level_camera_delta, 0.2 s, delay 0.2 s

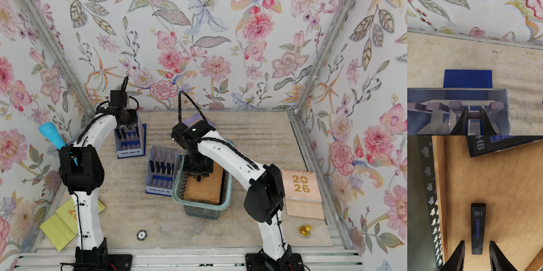R -24 718 389, -1 100 -1, 100 1 -4, 28. L -360 749 713, -9 77 64, 99 -1 14, 13. Camera 884, -1 78 63, 100 1 0

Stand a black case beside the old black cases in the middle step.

R500500500500500500480 L500500500499500500515
